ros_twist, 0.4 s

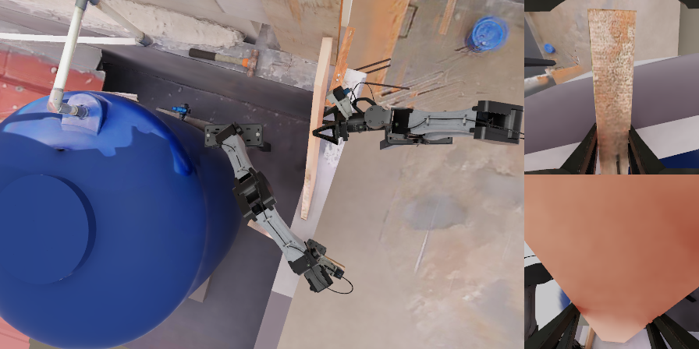R 9 15 179, -5 99 -14, 59 -8 -81, 78. L -413 33 15, -14 -8 -99, -88 47 9, 36. Camera -122 -3 1400, -1 15 -99, 0 -99 -15

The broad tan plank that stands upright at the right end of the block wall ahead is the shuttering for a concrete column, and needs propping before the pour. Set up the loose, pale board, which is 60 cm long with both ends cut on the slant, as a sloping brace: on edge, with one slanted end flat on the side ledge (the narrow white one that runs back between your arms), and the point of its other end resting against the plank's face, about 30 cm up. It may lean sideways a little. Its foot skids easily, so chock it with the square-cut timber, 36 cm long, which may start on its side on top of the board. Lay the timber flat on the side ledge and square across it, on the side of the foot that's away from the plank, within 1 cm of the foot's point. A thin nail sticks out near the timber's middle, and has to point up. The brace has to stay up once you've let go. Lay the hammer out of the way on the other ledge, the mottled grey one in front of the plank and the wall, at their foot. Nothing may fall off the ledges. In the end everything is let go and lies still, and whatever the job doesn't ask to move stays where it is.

right_twist: {linear: {x: 0.000, y: 0.000, z: 0.000}, angular: {x: 0.00, y: 0.00, z: 0.00}}
right_gripper: {position: 0.037}
left_twist: {linear: {x: 0.057, y: -0.011, z: -0.001}, angular: {x: -0.04, y: -0.07, z: 0.15}}
left_gripper: {position: 0.000}
